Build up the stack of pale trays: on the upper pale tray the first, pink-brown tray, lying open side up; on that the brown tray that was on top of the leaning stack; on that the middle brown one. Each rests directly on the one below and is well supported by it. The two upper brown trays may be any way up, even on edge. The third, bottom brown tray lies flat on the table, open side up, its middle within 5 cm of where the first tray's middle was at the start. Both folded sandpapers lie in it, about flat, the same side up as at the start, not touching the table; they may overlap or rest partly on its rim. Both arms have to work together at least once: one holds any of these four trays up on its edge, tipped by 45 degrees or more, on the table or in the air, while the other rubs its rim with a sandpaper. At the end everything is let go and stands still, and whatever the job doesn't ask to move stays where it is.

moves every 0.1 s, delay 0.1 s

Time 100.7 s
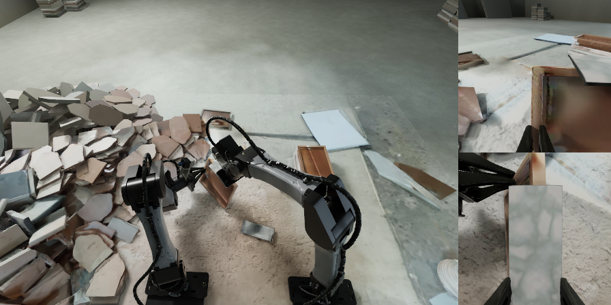C551 R493673362475590535579499561048 L469687382577512563564496423009

R490506513 L507496495503505500492
R498507502 L508496495503506500492
R503509495 L508496495503506500492
R512509484 L507496495503506500492
R519509474 L507496495503506500492
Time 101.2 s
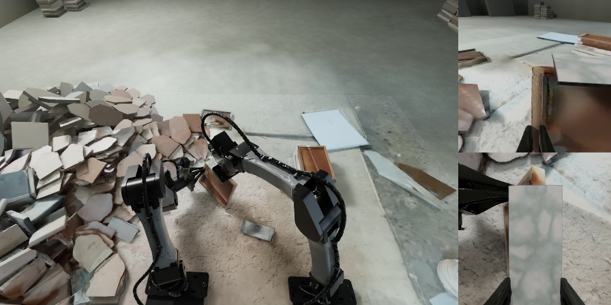C551 R491673365474590535580499561048 L469687382576513564565496424009

R526508466496499498490 L507496495503505500492
R529508462495500497490 L502497498502502500492
R528508466494500496490 L496498502
R526509470494501495490 L490500505499495500492
R518510482494501494490 L489502507498493501492
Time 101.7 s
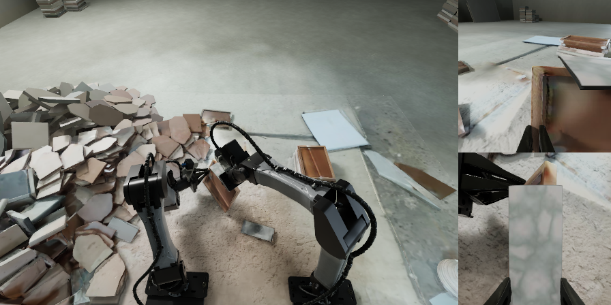C551 R496672357470588537579501561048 L474685379583510555555499417009

R512510490494501494490 L489503508498493501492
R503511501494501494490 L491503507498494501492
R498511508494501494490 L493503507498494500492
R497512509494501495490 L497503505498496500492
R497512508495500496490 L501502503
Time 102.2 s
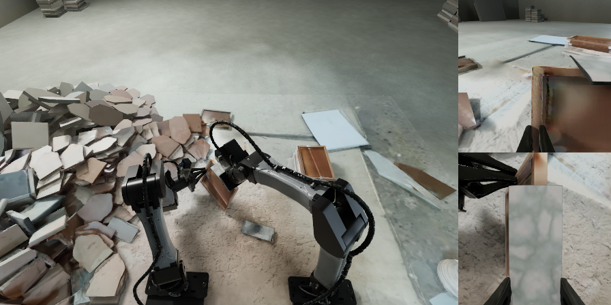C551 R496673359473589537580499561048 L471686380580511560560498420009

R496511506495500497490 L505500500
R494510506495499498490 L505500498
R493509506495499499490 L506499497501503500492
R493511506496499499490 L507497496502504500492
R494510504496499500490 L507497495502505500492
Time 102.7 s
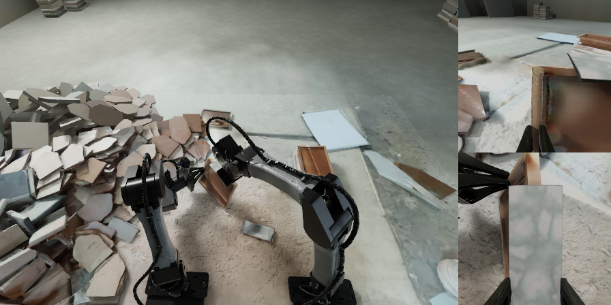C551 R494673363476590536580498560048 L469687382576513564564496424009

R494509504496499500490 L508496495503505500492
R493509505496499500490 L508496495503506500492
R492510507497499500490 L507496495503505500492
R494511504497499500490 L507496495503505500492
R497511502497499500490 L506496495503505500492
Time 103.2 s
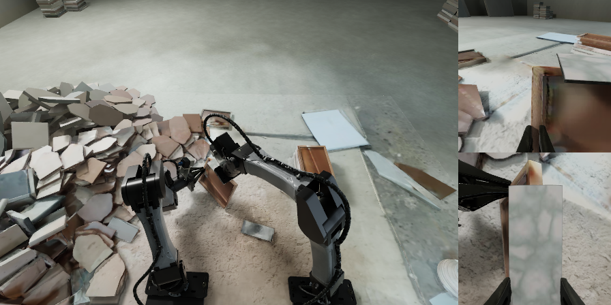C551 R492673365476590535580498560048 L469687382576513563564496423009

R498510501497499500490 L505497496502504500492
R498510501497499500490 L505497496502504500492
R497509501497499500490 L505497496502504500492
R500500500500500500490 L504497496502504500492
L503498497502503500492
L501499498
